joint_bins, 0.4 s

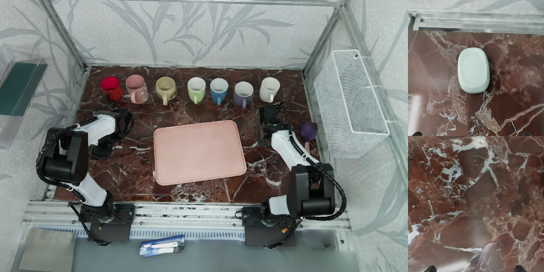R joints 6 80 47 -36 22 5, 296 -335 92, 35 -34 -87, -11 -94 32, 55. L joints -8 96 52 -58 -45 -107, 240 387 77, -4 71 -71, 100 6 0, 74. Camera -163 -46 989, 46 -1 -89, 2 -100 2

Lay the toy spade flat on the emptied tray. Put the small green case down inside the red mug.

101 115 113 134 128 104 146 128 128 128 128 128 128 192
